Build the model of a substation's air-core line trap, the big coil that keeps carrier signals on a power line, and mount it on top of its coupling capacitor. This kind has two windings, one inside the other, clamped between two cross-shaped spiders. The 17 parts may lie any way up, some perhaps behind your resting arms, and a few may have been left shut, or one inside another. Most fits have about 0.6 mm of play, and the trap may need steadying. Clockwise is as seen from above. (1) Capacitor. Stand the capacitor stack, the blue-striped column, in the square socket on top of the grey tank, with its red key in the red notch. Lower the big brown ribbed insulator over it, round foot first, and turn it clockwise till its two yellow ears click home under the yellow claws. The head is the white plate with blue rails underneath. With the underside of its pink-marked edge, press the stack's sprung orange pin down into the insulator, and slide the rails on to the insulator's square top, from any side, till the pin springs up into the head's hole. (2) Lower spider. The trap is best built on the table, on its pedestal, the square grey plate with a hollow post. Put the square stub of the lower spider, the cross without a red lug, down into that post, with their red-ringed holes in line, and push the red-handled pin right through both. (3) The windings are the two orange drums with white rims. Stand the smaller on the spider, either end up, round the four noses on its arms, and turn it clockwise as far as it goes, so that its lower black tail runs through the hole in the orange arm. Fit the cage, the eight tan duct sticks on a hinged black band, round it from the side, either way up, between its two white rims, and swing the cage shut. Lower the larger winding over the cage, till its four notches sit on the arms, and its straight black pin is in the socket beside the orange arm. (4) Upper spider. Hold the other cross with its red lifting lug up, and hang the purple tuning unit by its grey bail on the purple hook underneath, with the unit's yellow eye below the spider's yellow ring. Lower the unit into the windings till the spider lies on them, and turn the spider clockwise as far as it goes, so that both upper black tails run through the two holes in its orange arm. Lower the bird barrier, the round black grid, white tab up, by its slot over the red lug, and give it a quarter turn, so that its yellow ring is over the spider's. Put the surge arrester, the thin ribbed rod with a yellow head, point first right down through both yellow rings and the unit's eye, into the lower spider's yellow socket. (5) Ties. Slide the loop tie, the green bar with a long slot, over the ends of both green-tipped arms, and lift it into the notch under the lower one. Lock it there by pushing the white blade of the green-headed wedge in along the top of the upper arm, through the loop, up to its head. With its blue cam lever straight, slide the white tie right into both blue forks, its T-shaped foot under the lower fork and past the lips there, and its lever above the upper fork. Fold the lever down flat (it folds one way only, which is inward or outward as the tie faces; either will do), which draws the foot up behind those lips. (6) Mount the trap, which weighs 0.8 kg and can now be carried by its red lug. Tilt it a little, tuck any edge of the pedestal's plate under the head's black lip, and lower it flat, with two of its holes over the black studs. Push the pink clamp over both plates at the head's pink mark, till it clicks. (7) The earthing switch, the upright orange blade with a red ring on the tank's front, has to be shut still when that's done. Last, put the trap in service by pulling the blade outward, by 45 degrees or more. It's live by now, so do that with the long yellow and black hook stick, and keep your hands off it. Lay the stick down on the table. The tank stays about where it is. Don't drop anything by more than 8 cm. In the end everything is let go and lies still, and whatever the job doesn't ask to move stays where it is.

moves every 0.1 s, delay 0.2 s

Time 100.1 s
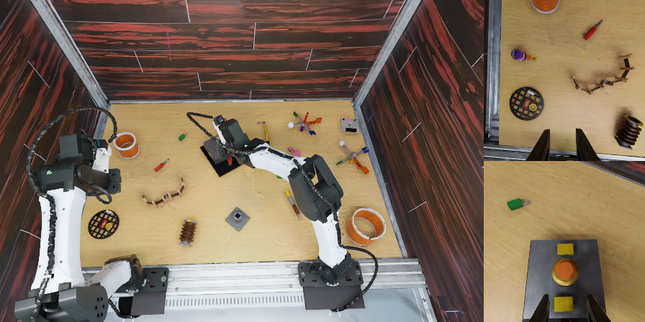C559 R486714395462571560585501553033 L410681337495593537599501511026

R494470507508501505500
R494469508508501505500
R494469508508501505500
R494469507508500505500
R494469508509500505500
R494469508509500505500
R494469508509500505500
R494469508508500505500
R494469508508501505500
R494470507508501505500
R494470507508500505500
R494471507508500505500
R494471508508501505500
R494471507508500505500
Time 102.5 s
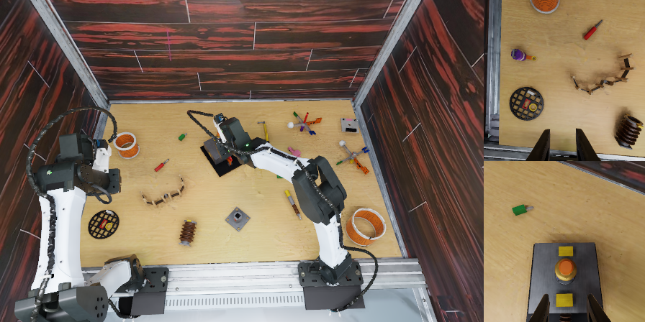C559 R486710395461569561585501553033 L410681337495593537599501511026

R497484505505501502500
R497485505505501502500
R497485505505501502500
R497485505505501502500
R497484505505501502500
R497485505505501502500
R497485505505501502500
R497485505505501502500
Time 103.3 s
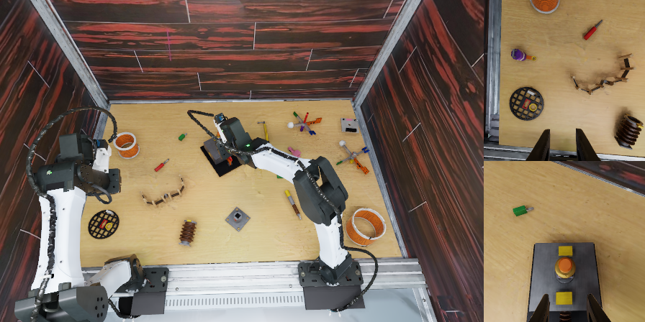C559 R486710394461569561585501553033 L410681337495593537599501511026

R497485504505501502500
R497485505505501503500
R497485504505500503500
R497485505505500503500
R497485505505501503500
R496484505505500503500
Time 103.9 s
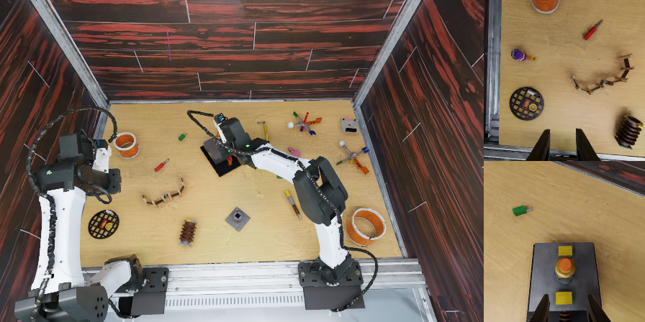C559 R486710394461569562585500553033 L410681337495593537599501511026

R496484505505500503500
R496484505505500503500
R496484505505501503500
R496484505505501503500
R497484505505500503500
R497485505504500503500
R497485505504500503500
R497485504504500502500
R497485504504500502500
R497485505504500502500
R497485504504500502500
R497485505504501502500
R497485504504501502500
R498477501503500502500
R499469497502500501500
R500449490503498499540
R500431484504497499540
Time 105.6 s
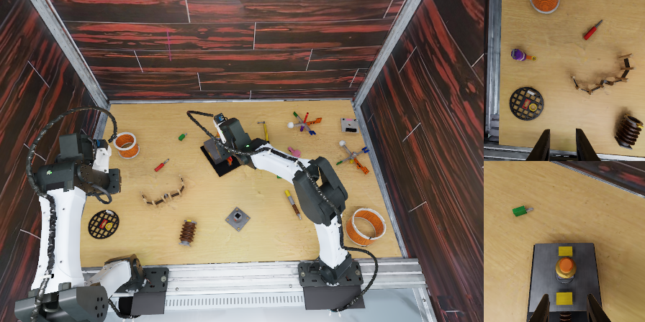C559 R486709394462569562585500553033 L410681337495593537599501511026

R501420477505494497524
R503421471506492494500
R506431463505489490500
R509442456505487487500
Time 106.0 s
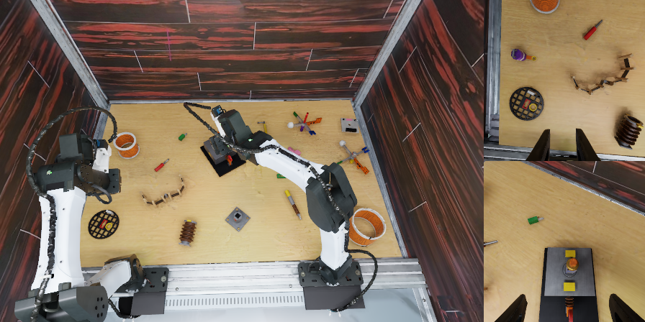C559 R485691389459567562583499556075 L410681337495593537599501511026

R510451450505485484500
R511454448507483482500
R510458449508481482500
R511463450509480482500
